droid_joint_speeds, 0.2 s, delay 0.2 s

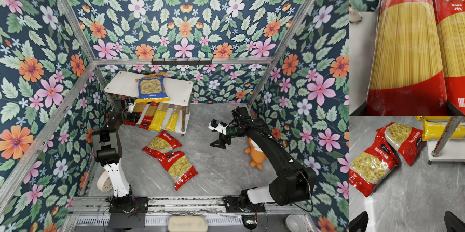R joints 9 82 74 -60 -41 -59, 293 -150 213, 17 68 -71, 97 -25 -1, 94. L joints 10 117 89 -22 18 19, 537 351 106, 64 -19 -75, -27 -96 1, 75. Camera -108 60 897, 63 0 -78, 0 -100 -1

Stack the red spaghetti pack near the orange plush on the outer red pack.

[0.00, 0.00, 0.00, 0.00, 0.00, 0.00, 0.00, 0.00, 0.01, 0.00, 0.01, 0.00, 0.00, 0.57]
